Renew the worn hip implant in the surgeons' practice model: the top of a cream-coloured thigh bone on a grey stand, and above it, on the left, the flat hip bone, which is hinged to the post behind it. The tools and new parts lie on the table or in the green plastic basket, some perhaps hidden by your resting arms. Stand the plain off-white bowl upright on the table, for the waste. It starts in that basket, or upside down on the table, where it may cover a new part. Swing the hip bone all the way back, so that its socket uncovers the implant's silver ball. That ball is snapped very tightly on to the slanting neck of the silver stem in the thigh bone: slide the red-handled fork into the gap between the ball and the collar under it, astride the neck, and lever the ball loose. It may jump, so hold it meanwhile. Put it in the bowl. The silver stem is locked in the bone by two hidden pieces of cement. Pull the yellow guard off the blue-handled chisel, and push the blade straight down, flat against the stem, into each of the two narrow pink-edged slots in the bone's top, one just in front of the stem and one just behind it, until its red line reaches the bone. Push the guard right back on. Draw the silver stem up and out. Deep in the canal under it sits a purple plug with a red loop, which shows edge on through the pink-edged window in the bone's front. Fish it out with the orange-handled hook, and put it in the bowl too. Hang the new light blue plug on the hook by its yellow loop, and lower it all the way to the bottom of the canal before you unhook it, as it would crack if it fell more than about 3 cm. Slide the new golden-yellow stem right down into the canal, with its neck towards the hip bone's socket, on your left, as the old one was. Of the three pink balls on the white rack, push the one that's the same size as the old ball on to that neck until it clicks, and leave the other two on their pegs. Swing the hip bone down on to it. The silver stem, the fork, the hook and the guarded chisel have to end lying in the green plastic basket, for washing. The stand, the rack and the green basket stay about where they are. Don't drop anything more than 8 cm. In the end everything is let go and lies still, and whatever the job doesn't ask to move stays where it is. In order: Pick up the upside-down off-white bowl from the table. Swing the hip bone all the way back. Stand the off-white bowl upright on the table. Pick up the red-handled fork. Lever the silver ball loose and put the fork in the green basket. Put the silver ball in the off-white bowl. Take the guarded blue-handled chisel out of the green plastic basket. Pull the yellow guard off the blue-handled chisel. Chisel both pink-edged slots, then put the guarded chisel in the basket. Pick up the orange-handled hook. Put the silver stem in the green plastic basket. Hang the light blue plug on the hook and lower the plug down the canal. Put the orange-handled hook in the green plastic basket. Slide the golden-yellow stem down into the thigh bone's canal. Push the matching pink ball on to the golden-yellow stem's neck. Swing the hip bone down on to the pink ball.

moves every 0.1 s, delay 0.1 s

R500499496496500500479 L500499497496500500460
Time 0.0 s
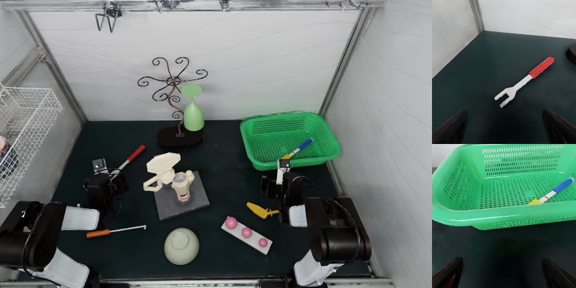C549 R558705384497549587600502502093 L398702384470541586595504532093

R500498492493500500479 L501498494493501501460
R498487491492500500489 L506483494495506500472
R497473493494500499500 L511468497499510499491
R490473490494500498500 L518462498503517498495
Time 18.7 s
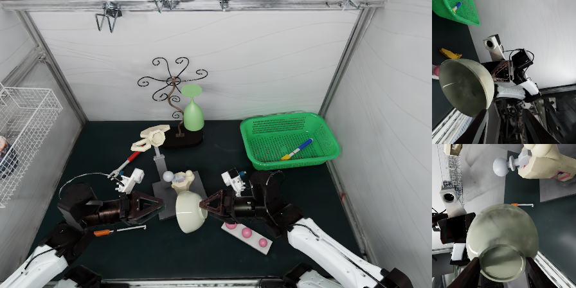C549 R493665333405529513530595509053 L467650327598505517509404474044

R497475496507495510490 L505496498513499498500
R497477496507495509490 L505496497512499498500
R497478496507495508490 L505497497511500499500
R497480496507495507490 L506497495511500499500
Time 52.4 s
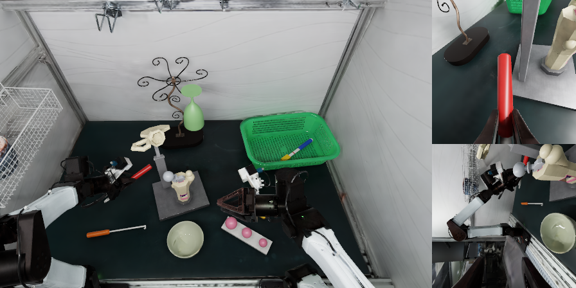C549 R505656331403519511521597516045 L426692373566553554556514418018

L522484453506519497490
R499503498500498499500 L524484453506519497490
R499506496500496497500 L526485453506519496490
R498507495500495497500 L523486457505517496490
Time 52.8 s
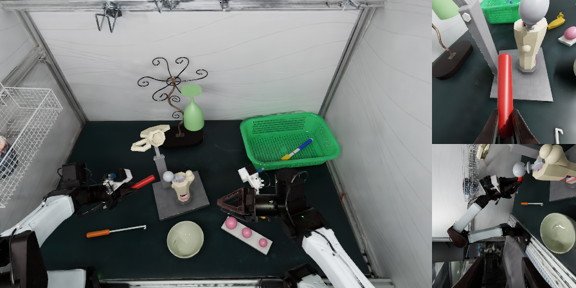C549 R505657331403520511521596516045 L431689362574549547542520412018

R496508492499492494500 L528486457506519496490
R493507489500488492500 L531486457506519497490
R492505489500488493500 L529488462505517497490
R491505488500486492500 L530487463505516497490
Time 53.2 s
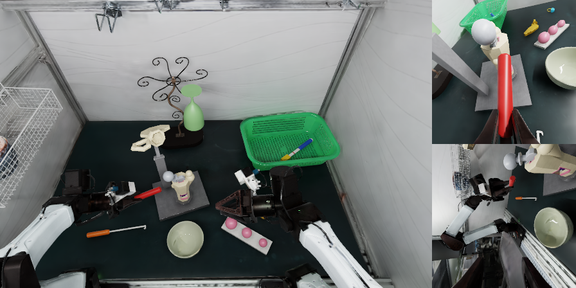C549 R503661330404527505527595515045 L439686351581546537527527408018

R490506488499485491500 L532487465505516497490
R489503490499485492500 L532488466504515497490
R489503490499485492500 L533488468504515497490
R490505490499486492500 L533489471504514497490
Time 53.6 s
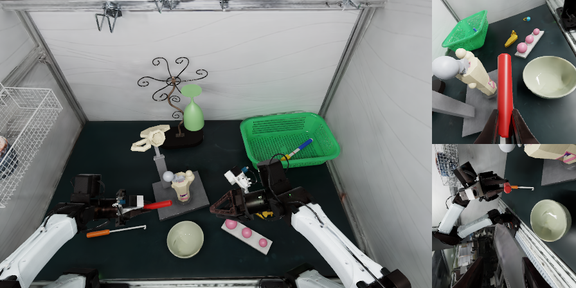C549 R499663329407536490534592518045 L451683341587543524509534407018

R489505490498485491500 L535490471504514498490
R489506491498486490500 L535491473504513498490
R490507492499486490500 L533492477504512499490
R493507491499488491500 L529492482504509499490
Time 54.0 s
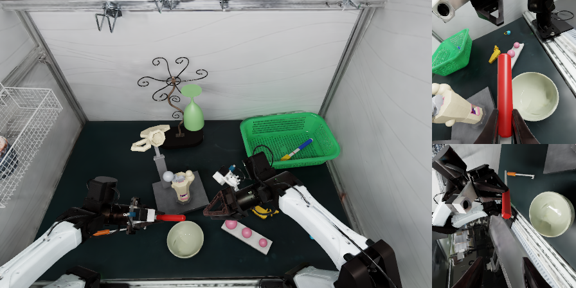C549 R495664327413543476539590521045 L463682331591541509491539408018

R495507492499490492500 L524493487503507499490
R496506491498490492500 L520495491503505500490
R495506492498491492500 L516496493502503500490
R496505493498491493500 L514495495502502500490
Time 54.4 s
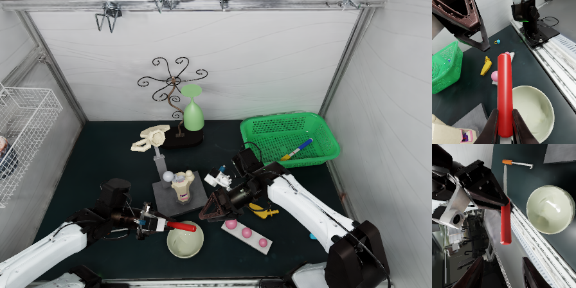C549 R493666326418548469542587524045 L470681327591540502483541411018

R497505493498493494500 L512494497502502499490
R498503494498494494500 L510494497
R498502494498494495500 L509493497501501499490
R499501495499495496500 L507492498
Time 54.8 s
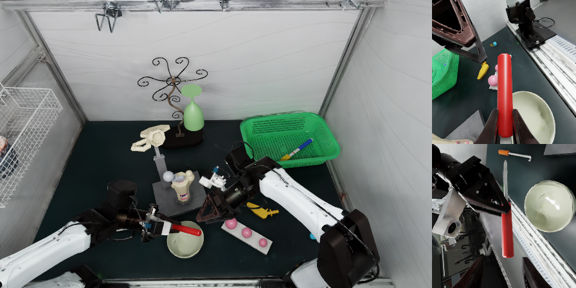C549 R491668325423552463545585526045 L473682325591541499480542412018

R497502495498495496500 L505493499501501499490
R495502496498494496500 L504494499
R495501496498495496500 L504493499
R497501497498496497500 L503492499
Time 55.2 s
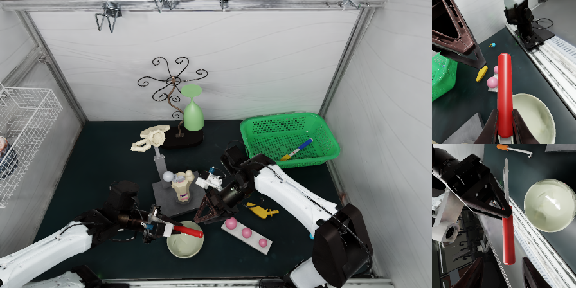C549 R489668326426554460546584529045 L475682324591541497478543412018

R500500496498498498500 L502492500
R500499496498498498500 L502492501
R500499497 L502492501
R500499497 L502492501
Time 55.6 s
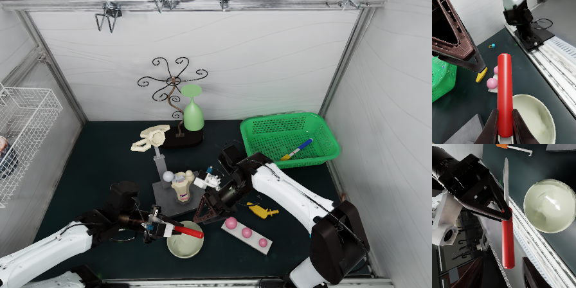C549 R489669325427555459546584529045 L475682324591541497478543412018

R500499497 L502492501
R500500497 L502492501
L501493501
L501494501
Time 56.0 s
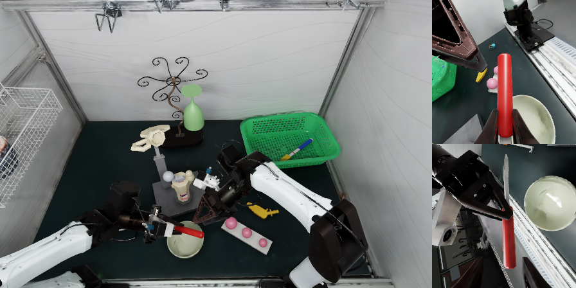C549 R489668324428555457547584529045 L475681324591541498479542412018

L500497500
hold
hold
hold
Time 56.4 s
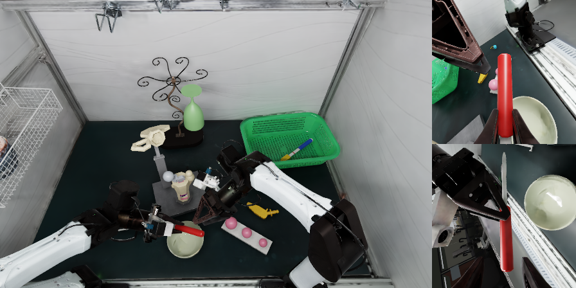C549 R489668324428555457547583528045 L475680324592540498479544412018

hold
R497503500501500501500
R493506499501500502500
R490511495
R489515493498500501500
R490515492497501501500
R493509496
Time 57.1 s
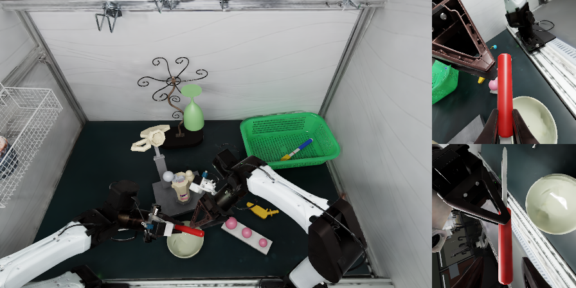C549 R486672322429555456546584530045 L475680324592540498479544412018

R494508497
R494506497
R493506496
R493506495
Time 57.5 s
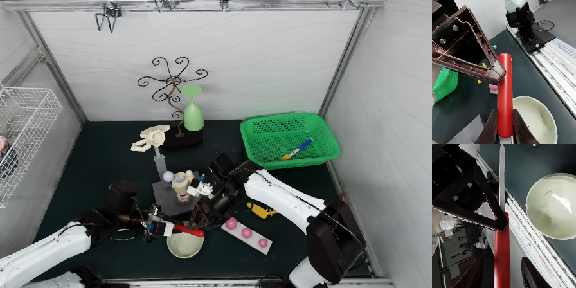C549 R484674321429554455546584529045 L475680324592540498479544412018

R496504497
R498504496
R499504496499501500500
R500503495
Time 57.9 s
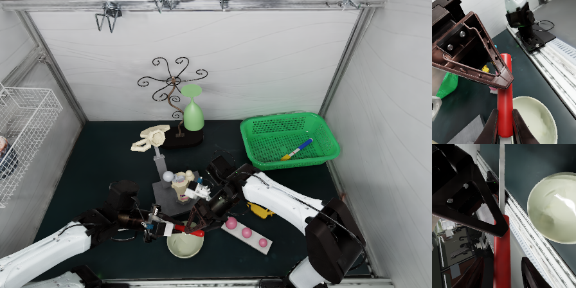C549 R483675320429554455546584528045 L475680324592540498479544412018

R500501497
R501501498
R501501498
R501501498
R501501499
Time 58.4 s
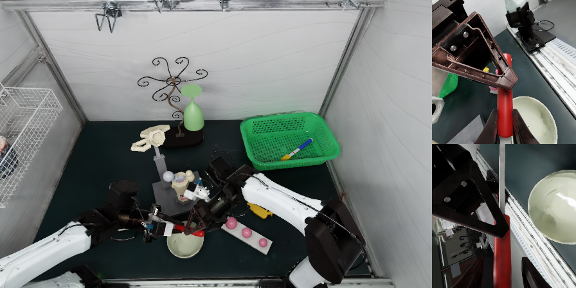C549 R483676319429554455546584528045 L475680324592540498479544412018

R502501499
hold
R501498499
R500498500
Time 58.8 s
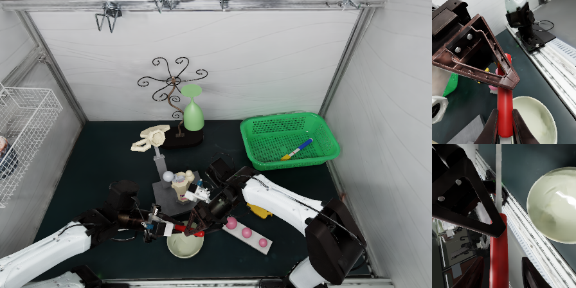C549 R483676319429554455546584527045 L475680324592540498479543412018

hold
hold
hold
hold
R500501500500500500460
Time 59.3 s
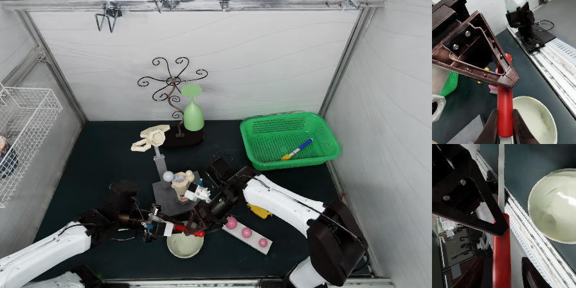C549 R483676319428553455546585528045 L475680324592540498479543412018

R500501500500500500460
R500500500500500500477
R501501500500500499483
R501501500500500499483
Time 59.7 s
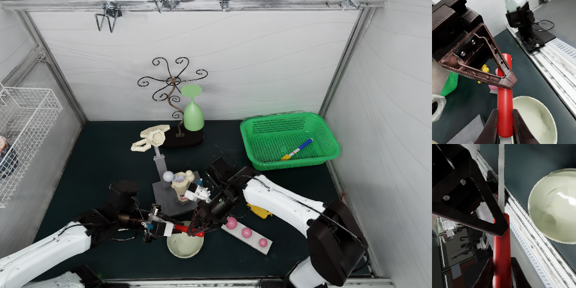C549 R483676319428553455545585528018 L475680324592540498479543412018

R500500500500500499483
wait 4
L500500500499501500524
L500500500499501500524
L500500500499500500520
R499498500
R498496500
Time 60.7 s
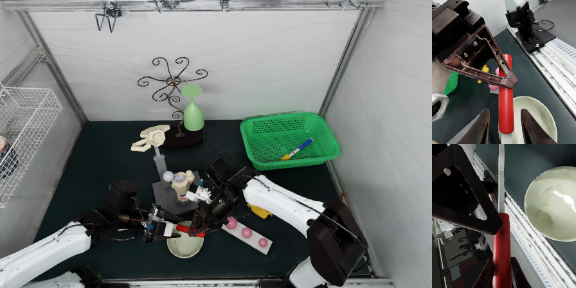C549 R484677319429555456548583528018 L475680324592540498479543412041

R498496500
R498496500
R498497500 L499501500
R498497500 L494501497498502501500
R498497500 L489501493497503502500
R499498501 L480497492497504502500
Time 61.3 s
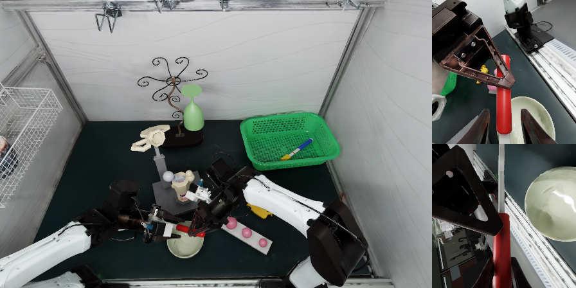C549 R484676319429555456548583528018 L474680324591541496478542412041

R501499502499501500490 L472493491498504501500
R507495506500504497490 L472488499500501499500
R513491509501507495490 L475486505500500498500
R520481512504512493490 L481487516498496497500
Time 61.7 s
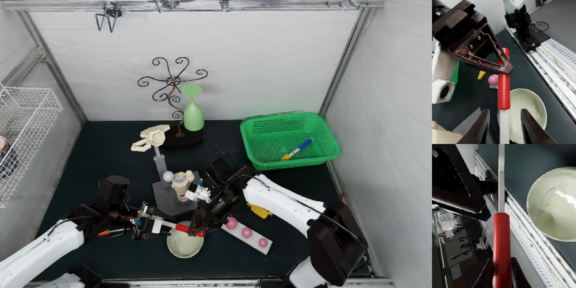C549 R483675319429554456547584527018 L467677325591540497479542412041

R526474514508516492490 L484489526496493496500
R523476511508514493490 L489494521496494496500
R522479511508514492490 L488494524495493496500
R521486511506515491490 L487491528495492494500
